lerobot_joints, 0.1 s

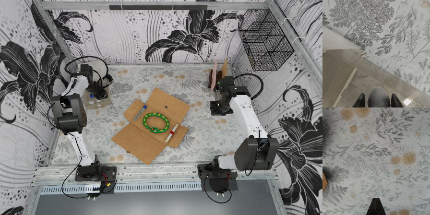R joints -1 80 70 -70 0 0, 264 -310 153, 17 0 -98, 0 -100 0, 0. L joints 7 118 91 -51 17 50, 441 314 73, 25 -24 -94, -71 -71 -1, 32. Camera -151 1 936, 50 -3 -87, -3 -100 2
{"right_j1.pos": -0.7, "right_j2.pos": 79.9, "right_j3.pos": 69.5, "right_j4.pos": -70.3, "right_j5.pos": -0.3, "right_j6.pos": -0.4, "right_grip.pos": 0, "left_j1.pos": 7.4, "left_j2.pos": 117.7, "left_j3.pos": 91.0, "left_j4.pos": -51.1, "left_j5.pos": 17.4, "left_j6.pos": 50.0, "left_grip.pos": 34}

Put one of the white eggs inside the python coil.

{"right_j1.pos": -0.7, "right_j2.pos": 79.9, "right_j3.pos": 69.5, "right_j4.pos": -70.3, "right_j5.pos": -0.3, "right_j6.pos": -0.4, "right_grip.pos": 0, "left_j1.pos": 7.4, "left_j2.pos": 117.7, "left_j3.pos": 91.0, "left_j4.pos": -51.1, "left_j5.pos": 17.4, "left_j6.pos": 49.8, "left_grip.pos": 25}
